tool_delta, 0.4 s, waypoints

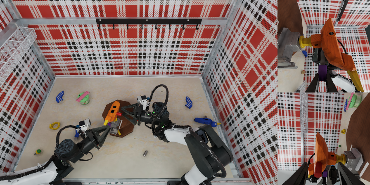R -67 662 424, -97 1 26, 3 100 5, 53. L -139 676 342, 74 -6 68, -5 -100 -3, 12. Camera 876, 0 77 64, 100 -1 0

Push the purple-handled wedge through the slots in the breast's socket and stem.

R500500500500500500499 L506488504504504500488
